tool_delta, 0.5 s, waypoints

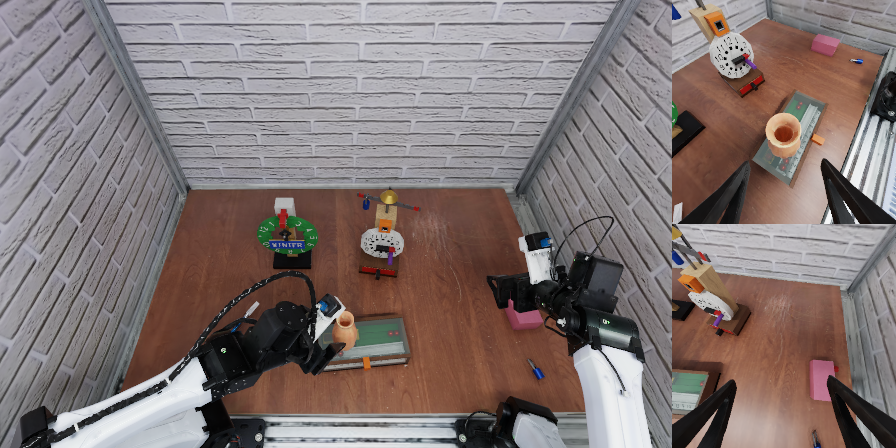R 373 658 376, -16 63 76, 98 1 20, 94. L -16 717 278, 63 62 46, 59 0 -80, 72. Camera 896, 0 79 62, 100 0 0

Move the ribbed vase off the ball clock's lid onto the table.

R500500500500500500500 L513500543499505501499
